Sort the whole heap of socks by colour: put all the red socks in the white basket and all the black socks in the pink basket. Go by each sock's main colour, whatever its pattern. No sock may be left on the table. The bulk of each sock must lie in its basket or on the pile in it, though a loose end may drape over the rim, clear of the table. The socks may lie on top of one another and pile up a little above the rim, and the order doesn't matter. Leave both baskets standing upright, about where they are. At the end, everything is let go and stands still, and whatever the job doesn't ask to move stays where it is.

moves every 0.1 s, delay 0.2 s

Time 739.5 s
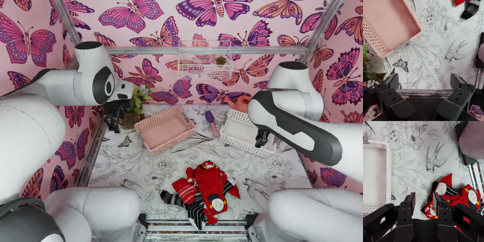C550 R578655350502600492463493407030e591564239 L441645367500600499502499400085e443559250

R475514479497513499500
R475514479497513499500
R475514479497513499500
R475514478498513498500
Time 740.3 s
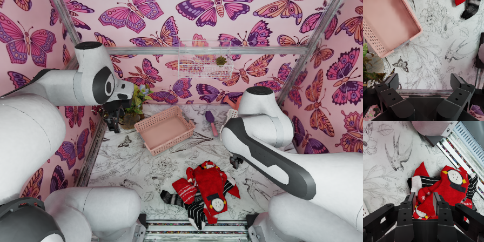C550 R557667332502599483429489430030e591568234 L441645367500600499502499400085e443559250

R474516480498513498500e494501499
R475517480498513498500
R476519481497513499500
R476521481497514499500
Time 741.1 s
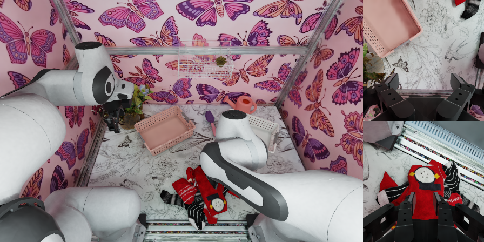C550 R540680318499597476409489460030e589566237 L441645367500600499502499400085e443559250

R493511496500505500500e492499502
R497508499
R499510500500501500500
R500512499
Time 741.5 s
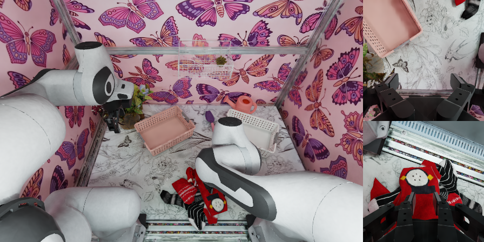C550 R536685315497597474406489469030e586564240 L441645367500600499502499400085e443559250

R498510500499501500500
R497507500
R498508499500501500500e492499503
R498507500e491500502
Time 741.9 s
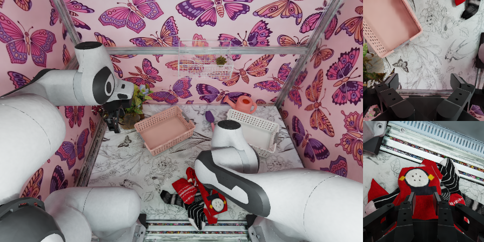C550 R536689315497596474405489470030e585563242 L441645367500600499502499400085e443559250

R499508500500501500500
R499505500
R499503500
hold
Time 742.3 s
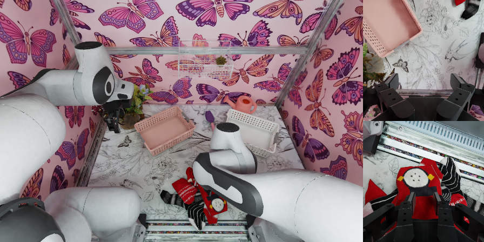C550 R536692314497596474405489471030e582563244 L441645367500600499502499400085e443559250

hold
hold
R499503500
R499506500
R500506500
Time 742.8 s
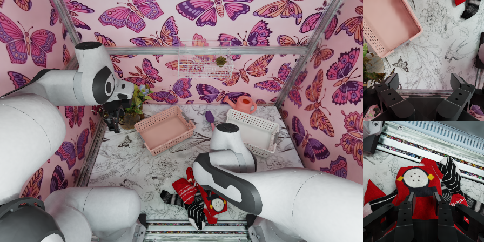C550 R536692314497596474405489471030e582562245 L441645367500600499502499400085e443559250

R500505500499500501500
R499506500
R499506500
R500505500e494500502
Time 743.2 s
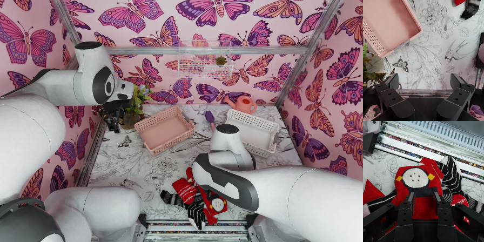C550 R535694314496596473405488472030e581561247 L441645367500600499502499400085e443559250

R500500500
R500500500
hold
hold
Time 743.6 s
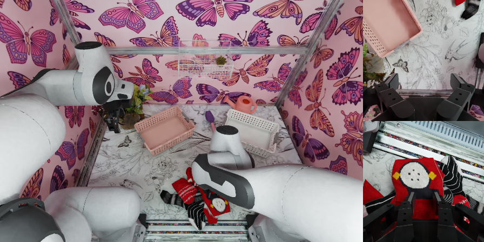C550 R535696314496596473405488472030e579561248 L441645367500600499502499400085e443559250

R500501500500500500470
R500502500500500500470
R500501500500500500474
R501500500500500500483
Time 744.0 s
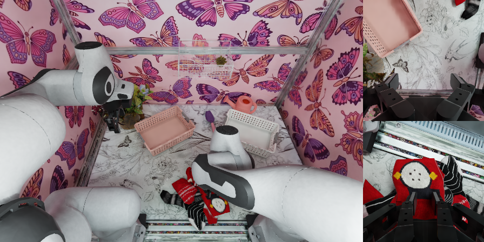C550 R535696314496596473405488472021e579561248 L441645367500600499502499400085e443559250

R502499499500500500493e499503494
R502498499500500500494
R502498499500500499494
hold
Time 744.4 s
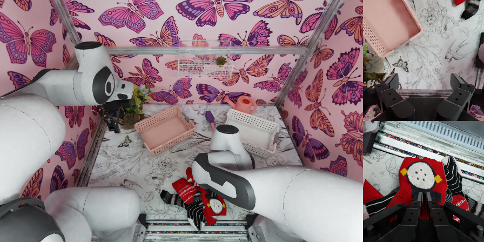C550 R535695314496596473405488472005e580561247 L441645367500600499502499400085e443559250

R500487500
R501474501
R505457505500495499496
R509451508500491498496
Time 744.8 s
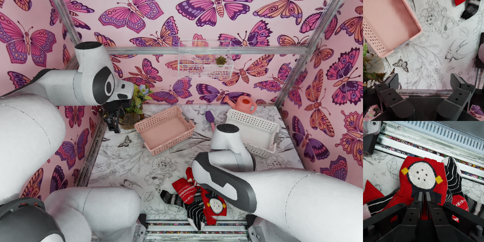C550 R535692315496596473405488472004e580563243 L441645367500600499502499400085e443559250

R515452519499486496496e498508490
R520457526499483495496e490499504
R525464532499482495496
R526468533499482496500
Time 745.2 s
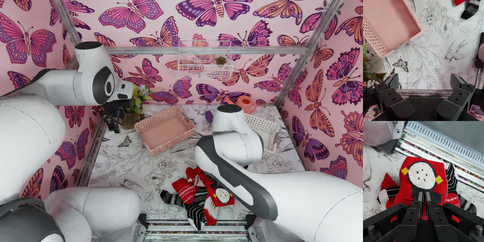C550 R540673320504596473411491456003e583568235 L441645367500600499502499400085e443559250

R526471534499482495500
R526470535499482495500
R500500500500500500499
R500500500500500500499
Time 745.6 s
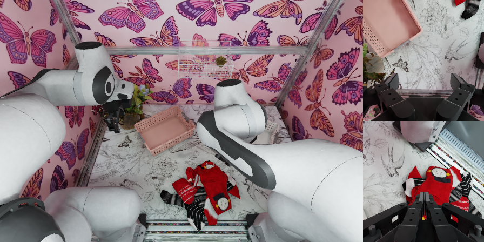C550 R550660334517595475426496433001e579565241 L441645367500600499502499400085e443559250

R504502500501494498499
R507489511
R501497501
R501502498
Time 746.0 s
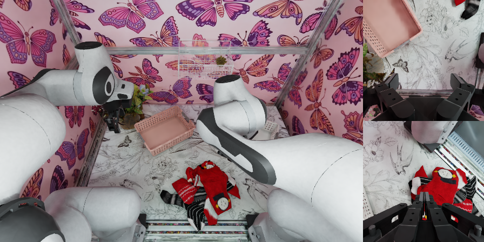C550 R551659336518595477428497430001e579564242 L441645367500600499502499400085e443559250

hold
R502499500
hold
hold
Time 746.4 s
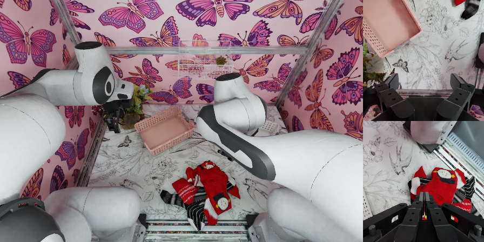C550 R551659336519595476428496430001e579563243 L441645367500600499502499400085e443559250

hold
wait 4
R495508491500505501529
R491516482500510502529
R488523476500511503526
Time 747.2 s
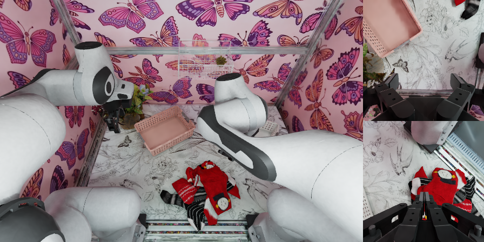C550 R551659336518595476427496431003e579564243 L441645367500600499502499400085e443559250

R488524478501511503517
R488523480501512503508
R488524480501512503500
R489525481501512503500
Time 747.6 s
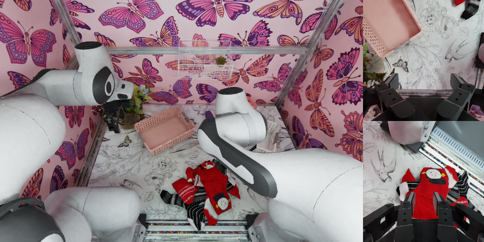C550 R547668326511596473417494445030e581566238 L441645367500600499502499400085e443559250

R489526482501512503500
R494516490500506502500
R495515493500505501500
R494516494500508502500e495503498
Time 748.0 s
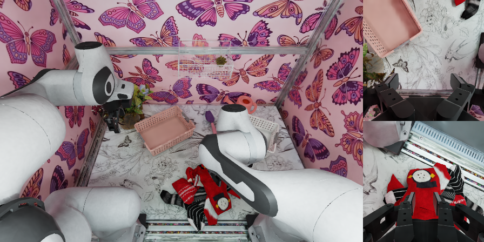C550 R543677319503596473409491459030e583569234 L441645367500600499502499400085e443559250

R495520492500507502500e495503497
R497512496501504501500
R497508500
R497509501
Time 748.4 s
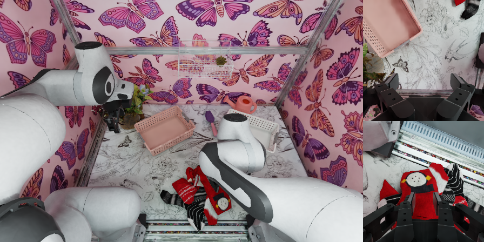C550 R542684316499596472406489467030e583569234 L441645367500600499502499400085e443559250

R499512500500501500500
R499510501
R498508501500501501500
R498508500
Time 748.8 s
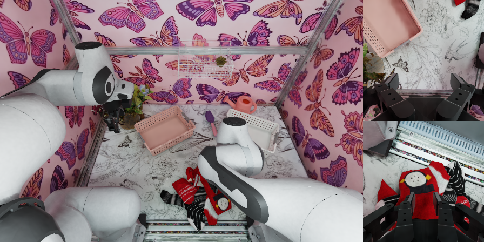C550 R541687316499596473406490468030e582568235 L441645367500600499502499400085e443559250

R499509500500501500500e490500502
R499508500e489502501
R498504501
R498500502
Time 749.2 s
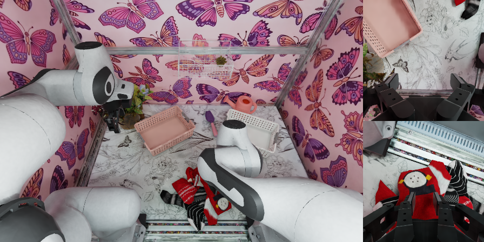C550 R541690315499596473405490469030e580568236 L441645367500600499502499400085e443559250

hold
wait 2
R500503500
R500506499499501500500
R500506499
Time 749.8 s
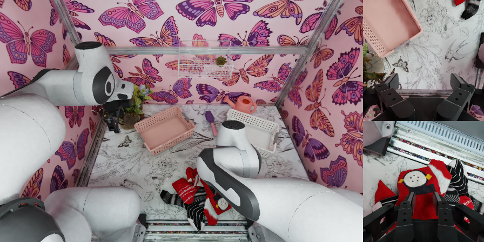C550 R541691316498596473405490469030e579568237 L441645367500600499502499400085e443559250

R500506500
R500506499
R500505498
R500505500e493502500
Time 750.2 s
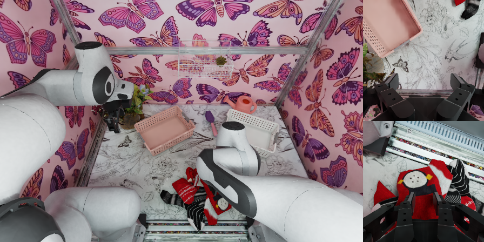C550 R541693315498596472405490470030e577567238 L441645367500600499502499400085e443559250

R499505500e492502500
R500506500
R500504500
R499505500
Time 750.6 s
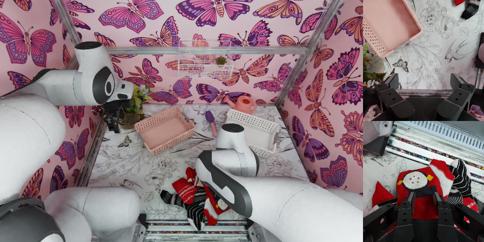C550 R541695315498596472405490470030e576567239 L441645367500600499502499400085e443559250

R500506500
R500500500
R500500500
R500499499
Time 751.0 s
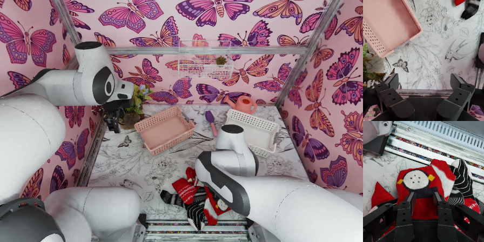C550 R542696315498596472405490470030e575567240 L441645367500600499502499400085e443559250

hold
hold
hold
hold
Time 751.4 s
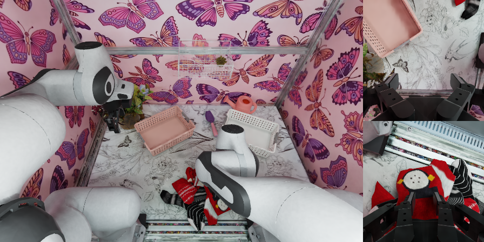C550 R542695315498596472405490470030e575567239 L441645367500600499502499400085e443559250

R500501500500500500470
R500501500500500500470
R500501500500500500473
R501500500500500500483
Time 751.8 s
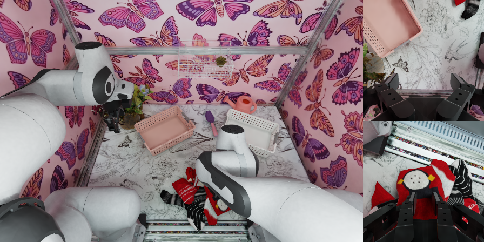C550 R542695315498596472405490470022e575567239 L441645367500600499502499400085e443559250

R501500500500500500491
R501499500500500500492e497505494
R501499501500500499495e496506493
R500499501500499499495
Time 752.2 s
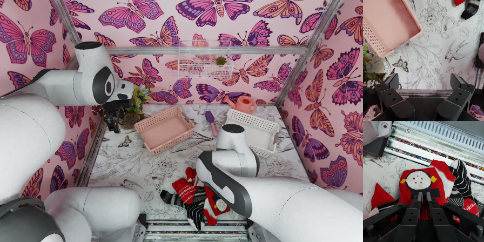C550 R542695314498596472405489471005e576567238 L441645367500600499502499400085e443559250

R498489503500499500495
R498479506
R499466510500498500495
R501462512500496499495
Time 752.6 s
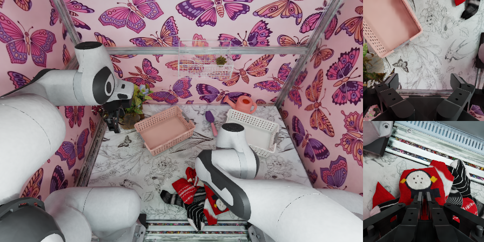C550 R541692315498596472405489470005e575569236 L441645367500600499502499400085e443559250

R505461517501491498495
R509463521501486498495
R513467525501485498495
R516469527501486498495e489497507
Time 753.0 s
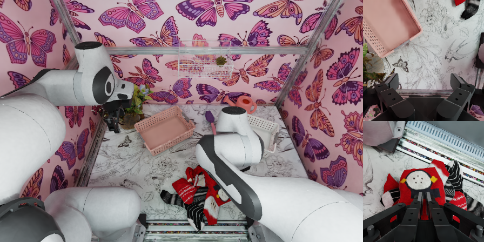C550 R542677321502596474409491460005e576573231 L441645367500600499502499400085e443559250

R519473528502486498495e490496509
R520474528502485498495
R522475528501485498495
R521476528501485498495
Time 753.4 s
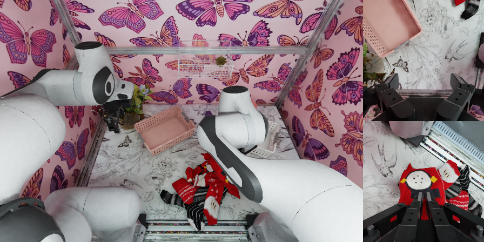C550 R549665332509597478420494441005e573571234 L441645367500600499502499400085e443559250

R521476530501485498495
R521476530502485498495
R521476530502486498495
R521476530501486498495
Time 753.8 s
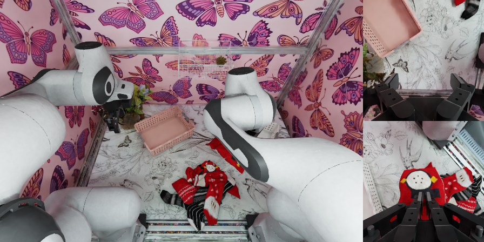C550 R557655343516597484435498424005e572568239 L441645367500600499502499400085e443559250

R512486517500491498495
R504496506
R500502499
hold
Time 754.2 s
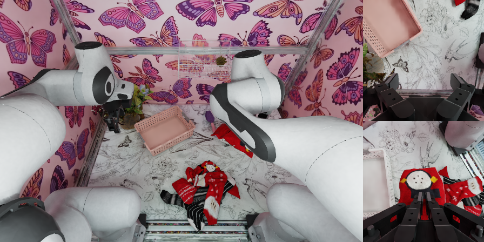C550 R563647352520597488448500415005e572565244 L441645367500600499502499400085e443559250

hold
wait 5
R509504510
R517509520
R523512527
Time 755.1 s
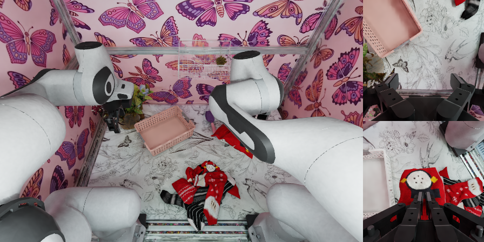C550 R564647353521597488448501415005e572564245 L441645367500600499502499400085e443559250

R522512526
R520509525
R520510524
R521511525
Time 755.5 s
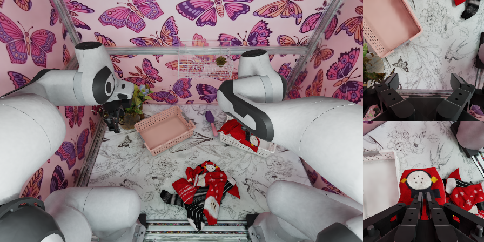C550 R573652363521597488448500415005e571560255 L441645367500600499502499400085e443559250

R521511526
R520511526
R520511525
R521511525
